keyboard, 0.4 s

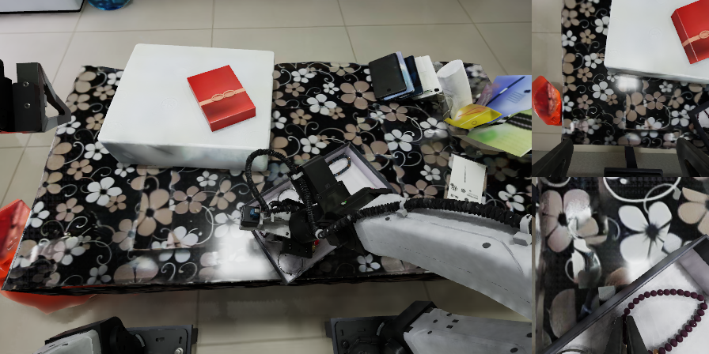R 19 548 143, -56 83 3, 6 0 100, 4. L -288 252 209, -3 89 45, 100 -1 8, 94. Camera 566, 1 89 46, 100 -2 0

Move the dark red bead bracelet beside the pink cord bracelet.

R> d5 r53 w4 e3 x4
